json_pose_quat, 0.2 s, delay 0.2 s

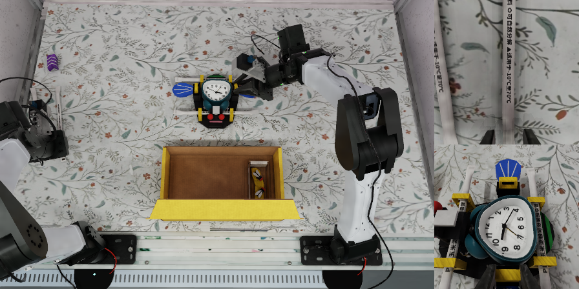R 425 -51 65, 1 83 -56, 100 -1 0, 24. L 265 431 26, 33 7 -94, 21 -98 0, 23. Camera -6 11 867, 31 -1 -95, 1 -100 1
{"right": {"position": [0.425, -0.051, 0.065], "rotation": [0.330, -0.629, -0.621, -0.332], "gripper": 0.024}, "left": {"position": [0.265, 0.431, 0.026], "rotation": [0.018, -0.980, -0.105, -0.171], "gripper": 0.023}}

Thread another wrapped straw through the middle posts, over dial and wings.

{"right": {"rotation": [0.329, -0.629, -0.621, -0.332], "gripper": 0.015}, "left": {"position": [0.268, 0.431, 0.016], "rotation": [0.017, -0.980, -0.101, -0.170], "gripper": 0.022}}
